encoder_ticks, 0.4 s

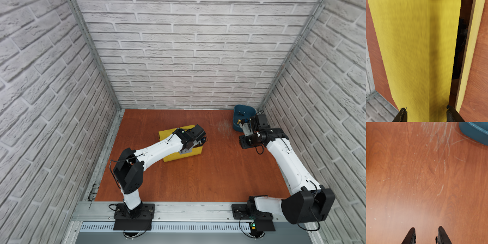R joints 5 74 71 -61 -1 -5, 300 -271 205, 41 7 -91, 18 -98 1, 25. L joints -49 101 85 -57 -30 32, 317 63 165, 54 13 -83, -81 -19 -56, 39. Camera -124 64 901, 63 -1 -78, 0 -100 1
2108,2891,2855,1350,2032,1990,25,1491,3200,3019,1400,1702,2410,39

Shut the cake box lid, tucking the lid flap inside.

2108,2891,2855,1350,2032,1990,25,1492,3204,3018,1413,1709,2409,25
